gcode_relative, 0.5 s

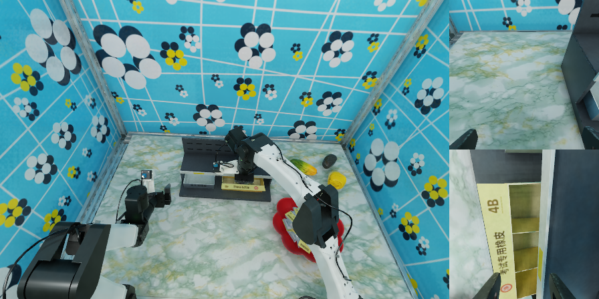R 428 -27 115, 24 2 -97, 97 -3 24, 43. L 389 304 82, 92 2 -40, 2 -100 1, 93. Camera -51 45 797, 67 0 -74, 3 -100 3

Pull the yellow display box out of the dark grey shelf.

T1 G91 G1 X0.6 Y0.3 Z0.8 A0.0 B0.1 C0.0 S42.3
